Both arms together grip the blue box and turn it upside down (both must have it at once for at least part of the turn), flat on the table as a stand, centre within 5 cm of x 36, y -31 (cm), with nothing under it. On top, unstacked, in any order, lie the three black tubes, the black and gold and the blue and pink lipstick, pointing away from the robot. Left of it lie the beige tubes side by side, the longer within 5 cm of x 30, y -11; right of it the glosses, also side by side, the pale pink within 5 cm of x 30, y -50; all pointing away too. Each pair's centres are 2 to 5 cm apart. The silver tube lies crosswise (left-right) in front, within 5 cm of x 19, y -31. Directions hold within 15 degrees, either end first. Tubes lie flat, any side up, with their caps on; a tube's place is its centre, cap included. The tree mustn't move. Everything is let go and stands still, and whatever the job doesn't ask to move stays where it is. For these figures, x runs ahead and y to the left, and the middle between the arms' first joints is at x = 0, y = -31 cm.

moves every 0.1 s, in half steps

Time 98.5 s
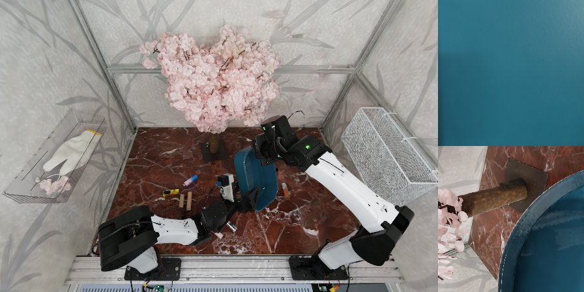C551 R532646367469570564526571435004 L527670341566503575563444447094

L510488506501502495460
L510490506501502495460
L507490505501500495460
L505492504502500496460
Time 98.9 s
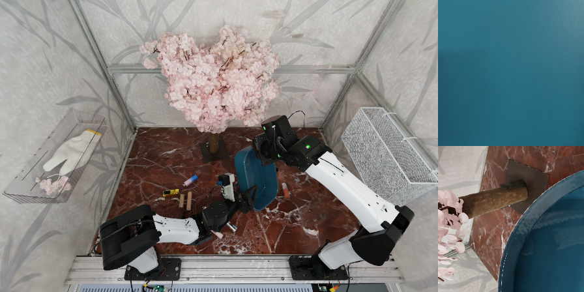C551 R532646367469570565526572435004 L528669341566502575563444446066

L502490503501500497460
L501490502501500497460
L501492502
L501492502
L501492502
L501492502
L500492500
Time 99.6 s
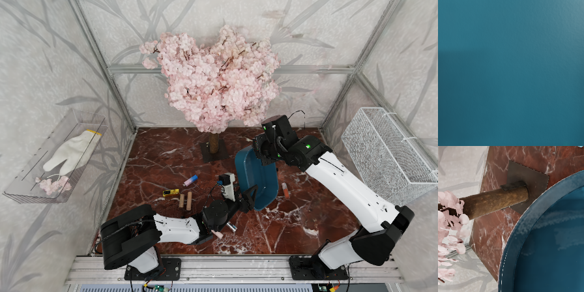C551 R532646367469570565526572435004 L529669342566502575563444446066

L500492500
L500492500
L500492500
L500494500
L500494500
L500494500
L500494500
L500494500
R499504498 L500494500
R499504498 L500496500
R499504498 L500496500
R499504498 L500496500
R499504498 L500496500
R510498489510500513497 L498498501512500509490
R519492482521500525497 L498500501523500524490
R529486474529500534497 L499500503534500534490
R526482473533496536497 L496498505537498536490
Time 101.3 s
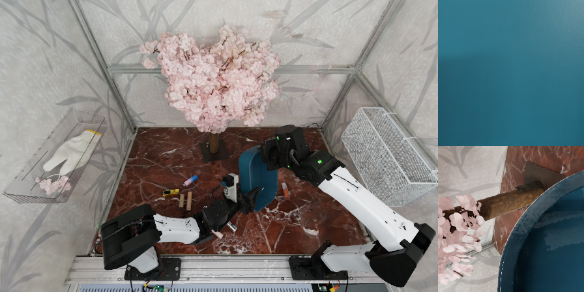C551 R538645364464557574513581443004 L530670341569504573567458439066

R521488476534494538497 L493500509540496537490
R519490477536492537497 L491500512540496537490
R519492477537492539497 L491500512541496538490
R517492478538492538497 L489496513543494537490
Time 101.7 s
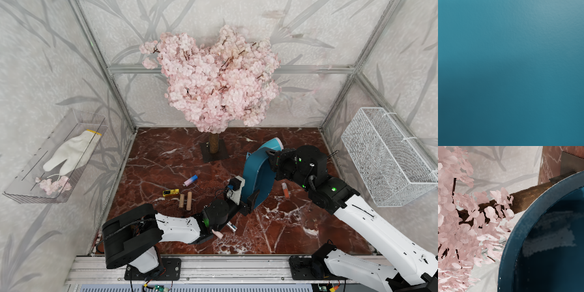C551 R544645359456534583494591459004 L530671341569505572572485432066

R514496480537492536497 L488496512541494534490
R510496482534492531497 L490496511538496529490
R505494485529492525497 L489492509533496525490
R496492493520490514497 L491490508524496514490
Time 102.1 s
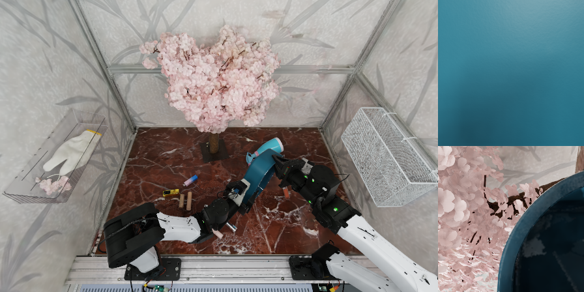C551 R548646356452514587479594473004 L529672342568505573573506432066

R494494494516490511497 L493490504519496509490
R496496493516492511497 L492494502519498509490
R500502488516492511497 L496496500519498512490
R502502487516494511497 L497498499519500512490
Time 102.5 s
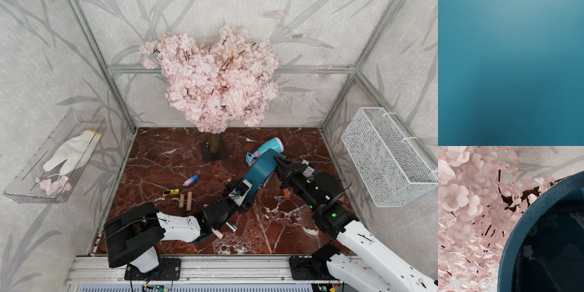C551 R549646355451503587472594481004 L529672343567504574572518433066

R501504490516494511497 L497498499518500510490
R498504492512494509497 L497498499517500509490
R494502494509492504497 L496498498512500505490
R491498496505492501497 L496496498507500500490
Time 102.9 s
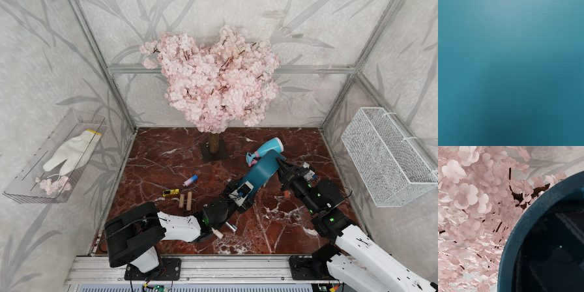C551 R551646354451495587466593487004 L529672344567504575571526435066

R490500499503492498497 L498498497
R490502499502494499497 L498500497
R490502499502494499497 L498500497
R490502499501494497497 L498500497
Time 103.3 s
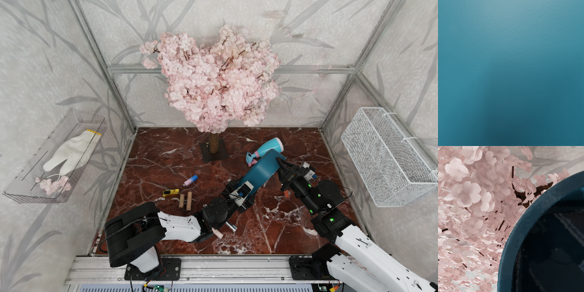C551 R551646354451494587466593488004 L529671344566503575572527436066

R490502499501494497497 L497502495
R492502498501494497497 L497504495
R492500498501494497497 L498504497
R494500497 L498504497
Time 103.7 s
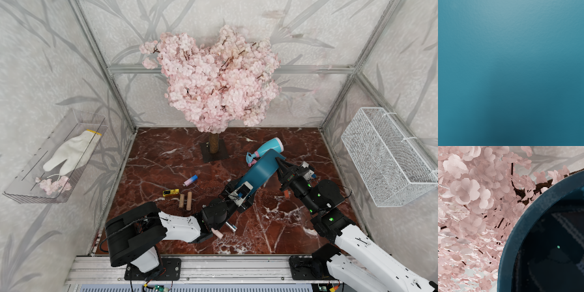C551 R550646354450494586466593487004 L528671344566502575572528437065

R496502498
R497502499 L502502496
hold
hold
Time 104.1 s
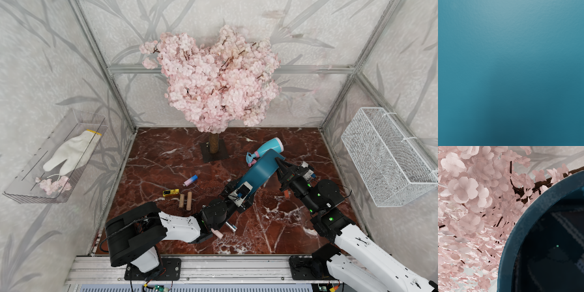C551 R550646354449494586466593487004 L528671344565502576572528437065

R497502499499500498539
R497502499499500498539
R504500502500504500526
R517494509503510501500 L498512501500498507490
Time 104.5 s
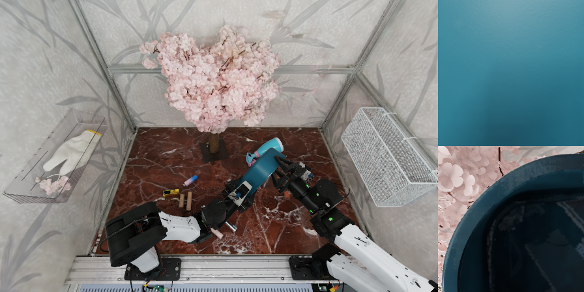C551 R547647352444496583468593483042 L528670343567499574572524435065

R518490510504512502500 L498514504501498509490
R518492510504512502500 L498514504501498509490
R527494487503510501500 L498514504501498509490
R539496463503508501500 L500514500500498507490
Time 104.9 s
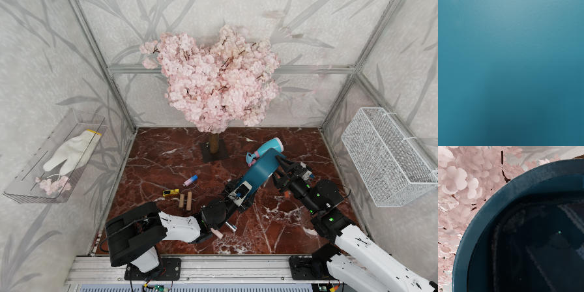C551 R548646351445495584467593485042 L528670343567499574572525435065

R545500443503506501500 L487522510504496523490
R548514439 L477528520510492536490
R544530444493504495500 L470534527514490547490
R541538448489504493500 L463532531516488551490
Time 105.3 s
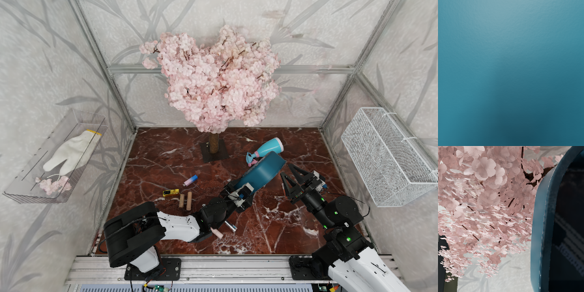C551 R556643340448488584464593491042 L527674345566507575568538437065

R530550485476506486500 L459536533516486555490
R515574521460506479500 L462534529518486554490
R504590551447506473500 L463530528518488554490
R504580554449506472500 L463528531520486553490
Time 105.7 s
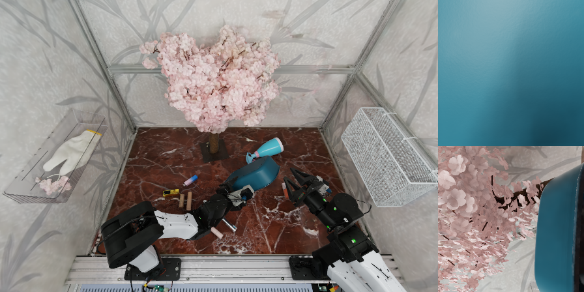C551 R560653343452509587472593475042 L522681349559518579557560444065

R505564548454504473500 L464528530520486551490
R506556545457504474500 L467526531520486551490
R508554546458504476500 L470530532521486552490
R508556546457504474500 L471538533520484553490
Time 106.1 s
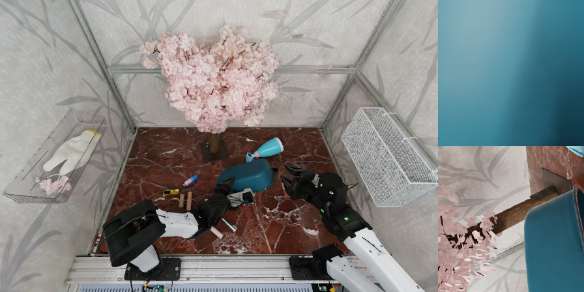C551 R560661351457533584481588456042 L518685351552524582543576451065

R510558545457504474500 L471540533520484553490
R510556545457504474500 L472536535521484552490
R515556545455506475500 L474536531521484552490
R516556544455506475500 L481536530523484551490
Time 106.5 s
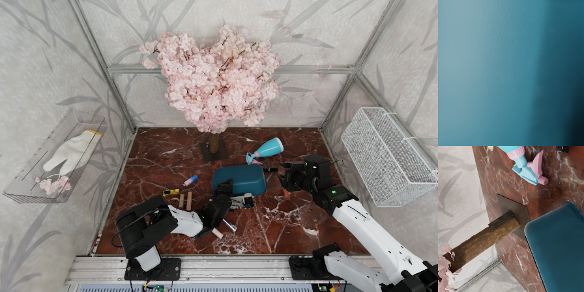C551 R560673360464560572491574433042 L514696355539532587518590459065

R519556544455506475500 L486532524525484546490
R523560542454506473500 L495528519525484543490
R524562541453506472500 L497520515521486527490
R525562539452506473500 L502512511517490513490
